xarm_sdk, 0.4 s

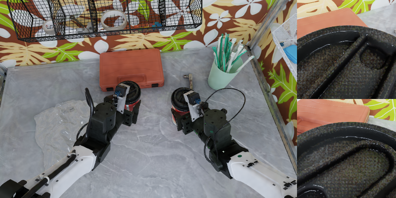R 430 -167 119, 86 31 -41, 34 -94 -1, 77. L 483 23 119, 80 -45 -40, -49 -87 0, 77. Camera 148 -7 799, 43 -6 -90, -13 -99 0
right.set_servo_cartesian([430.4, -166.7, 118.6, -178.7, -65.5, 18.5])
right.set_gripper_position(717)
left.set_servo_cartesian([483.4, 22.9, 119.0, 179.8, -66.5, -29.4])
left.set_gripper_position(719)

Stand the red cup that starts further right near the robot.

right.set_servo_cartesian([435.1, -166.3, 148.9, -180.1, -70.5, 19.8])
right.set_gripper_position(700)
left.set_servo_cartesian([483.5, 22.4, 149.5, 179.9, -70.0, -29.5])
left.set_gripper_position(699)
